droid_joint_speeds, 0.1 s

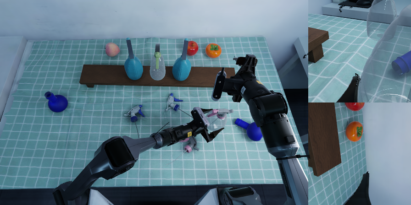R joints 8 71 -72 -14 40 -72, 375 -274 341, 84 -5 -53, 53 -8 84, 71. L joints -58 137 -86 16 -38 -13, 298 -268 85, 38 -91 -17, -92 -38 -1, 85. Camera 22 -18 857, 43 1 -90, -1 -100 -2

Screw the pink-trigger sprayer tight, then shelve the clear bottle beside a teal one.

[-0.09, -0.06, 0.04, 0.17, 0.23, -0.44, 0.28, -0.09, 0.11, -0.10, -0.08, 0.02, 0.03, 0.55]
